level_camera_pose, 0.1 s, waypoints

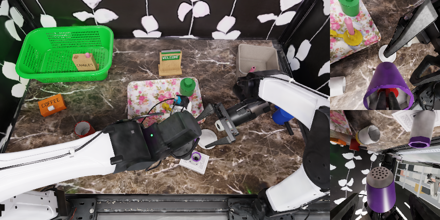R 118 562 210, -85 41 -33, 43 17 -89, 73. L 62 539 187, 47 79 40, 87 -32 -38, 5. Camera 719, 1 89 45, 100 -1 0
R529640302415541467543517411073 L515635297547579540587468462005

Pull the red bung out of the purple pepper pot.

R526642303414541469541518411073 L515635297547579539587467463000
